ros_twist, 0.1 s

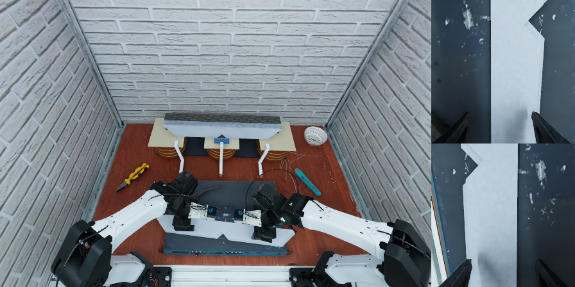R 150 -87 78, 6 33 -94, 99 -12 2, 70. L 177 136 80, 1 -32 -95, -99 11 -5, 69. Camera -118 64 890, 63 -1 -78, 0 -100 1

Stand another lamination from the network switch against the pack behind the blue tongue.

right_twist: {linear: {x: -0.007, y: 0.001, z: -0.021}, angular: {x: 0.01, y: 0.03, z: 0.00}}
right_gripper: {position: 0.069}
left_twist: {linear: {x: -0.010, y: -0.001, z: -0.027}, angular: {x: 0.02, y: 0.02, z: 0.04}}
left_gripper: {position: 0.069}
